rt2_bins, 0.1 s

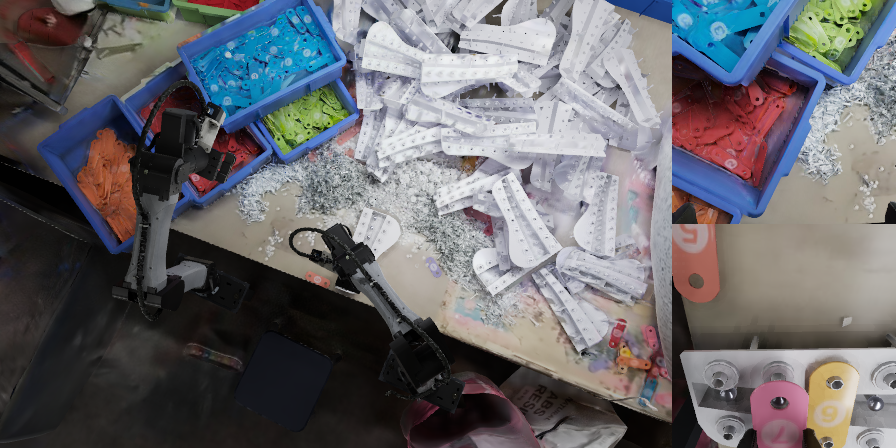R 176 -38 59, -1 -4 -100, 100 6 -2, 23. L 271 350 313, 47 0 -88, -3 -100 -1, 93. Camera 51 -40 1408, 16 7 -98, 41 -91 0

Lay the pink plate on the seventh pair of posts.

0 128 128 127 128 128 128 221 128 128 128 128 128 128 0
